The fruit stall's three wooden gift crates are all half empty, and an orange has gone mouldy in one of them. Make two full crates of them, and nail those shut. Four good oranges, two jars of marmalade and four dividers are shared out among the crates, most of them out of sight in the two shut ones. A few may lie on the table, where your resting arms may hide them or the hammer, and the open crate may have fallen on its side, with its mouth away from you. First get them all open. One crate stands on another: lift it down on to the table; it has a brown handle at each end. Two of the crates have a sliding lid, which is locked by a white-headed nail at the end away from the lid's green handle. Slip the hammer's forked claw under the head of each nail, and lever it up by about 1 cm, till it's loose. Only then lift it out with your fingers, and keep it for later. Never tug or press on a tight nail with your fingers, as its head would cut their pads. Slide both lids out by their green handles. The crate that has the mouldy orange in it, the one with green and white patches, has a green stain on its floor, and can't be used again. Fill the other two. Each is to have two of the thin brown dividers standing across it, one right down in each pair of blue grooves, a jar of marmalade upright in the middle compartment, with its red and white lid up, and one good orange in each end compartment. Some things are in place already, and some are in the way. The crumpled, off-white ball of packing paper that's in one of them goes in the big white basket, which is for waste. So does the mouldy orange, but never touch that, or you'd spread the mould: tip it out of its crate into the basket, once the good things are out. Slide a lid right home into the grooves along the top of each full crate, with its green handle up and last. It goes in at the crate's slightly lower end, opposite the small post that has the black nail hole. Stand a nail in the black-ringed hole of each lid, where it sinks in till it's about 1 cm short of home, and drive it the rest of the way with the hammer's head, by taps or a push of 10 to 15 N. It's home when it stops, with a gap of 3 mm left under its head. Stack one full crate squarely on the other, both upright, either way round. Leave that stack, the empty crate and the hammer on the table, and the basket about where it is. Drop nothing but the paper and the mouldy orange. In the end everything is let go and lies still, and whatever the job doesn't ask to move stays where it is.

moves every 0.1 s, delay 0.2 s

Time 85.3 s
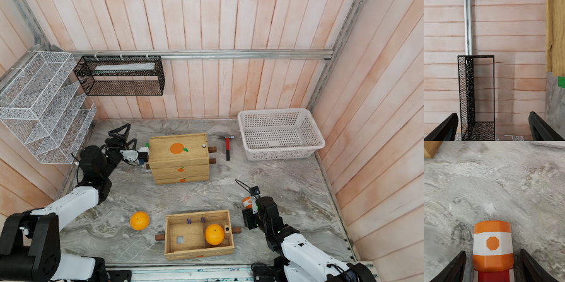C551 R539717341479568570595499530063 L427658389535501594500600499077

hold
hold
R500501500499500499491
R500500500499500500491
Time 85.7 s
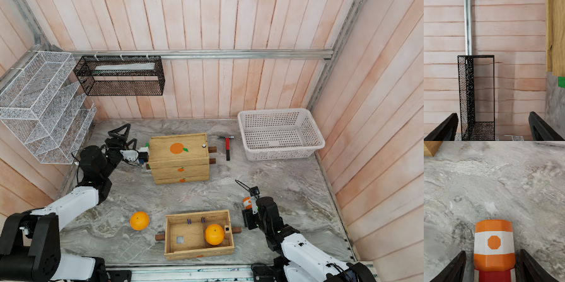C551 R539717341478568570595499531063 L427658389535501594500600499077

R500500500499500500482
R500499500500500500482
R500499500500500500482
R500499500500500500482
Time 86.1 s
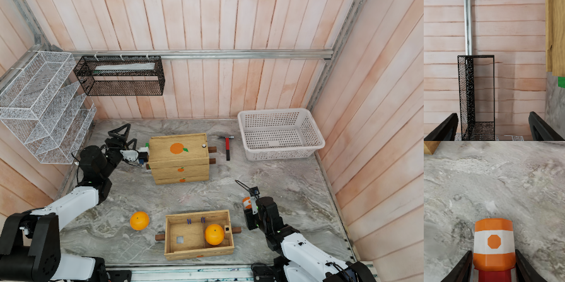C551 R539718341478569569595499531041 L427658389535501594500600499077

R500499501500500500491
R500499500500500500491
R500499500500500500491
hold
